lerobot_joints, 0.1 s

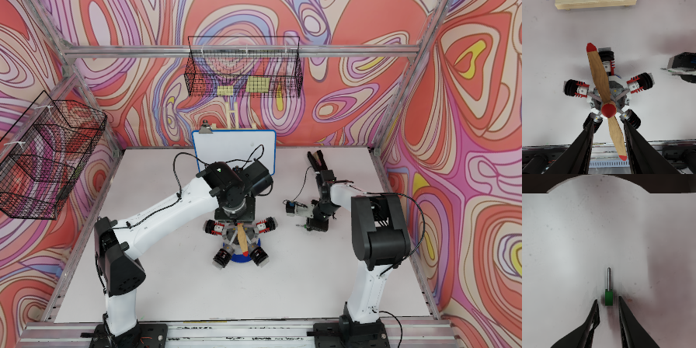R joints 4 110 67 -42 -15 -72, 349 -232 18, 6 27 -96, 98 -21 0, 24. L joints -53 112 114 -82 -14 -50, 275 7 208, 30 1 -96, -2 -100 -1, 37. Camera -124 -58 881, 64 0 -77, -1 -100 0
{"right_j1.pos": 4.5, "right_j2.pos": 110.5, "right_j3.pos": 67.2, "right_j4.pos": -41.9, "right_j5.pos": -15.2, "right_j6.pos": -72.3, "right_grip.pos": 28, "left_j1.pos": -53.1, "left_j2.pos": 111.7, "left_j3.pos": 114.1, "left_j4.pos": -82.0, "left_j5.pos": -13.6, "left_j6.pos": -50.5, "left_grip.pos": 43}

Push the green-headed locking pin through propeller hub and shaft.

{"right_j1.pos": 4.5, "right_j2.pos": 110.5, "right_j3.pos": 67.2, "right_j4.pos": -41.9, "right_j5.pos": -15.2, "right_j6.pos": -72.3, "right_grip.pos": 24, "left_j1.pos": -53.1, "left_j2.pos": 111.7, "left_j3.pos": 114.1, "left_j4.pos": -82.0, "left_j5.pos": -13.6, "left_j6.pos": -50.6, "left_grip.pos": 43}
